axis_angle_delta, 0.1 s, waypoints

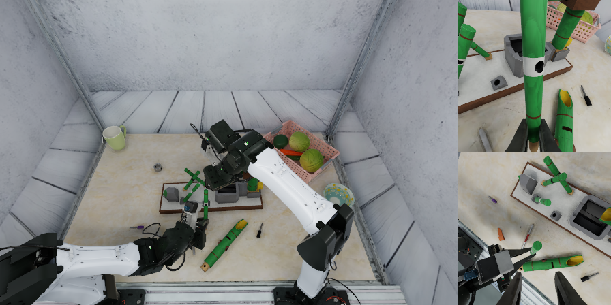R 271 -16 269, 16 42 -89, 54 -79 -27, 34. L 219 18 116, 74 -48 -47, -44 -87 21, 13. Camera -127 -64 881, 65 0 -76, -1 -100 0

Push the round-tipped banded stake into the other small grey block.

right position: 0.0 0.0 0.0; rotation: 0.20 -0.80 0.57 0.5; gripper: 3.4
left position: 0.6 -1.1 2.1; rotation: -0.80 -0.54 0.25 4.4; gripper: 0.0
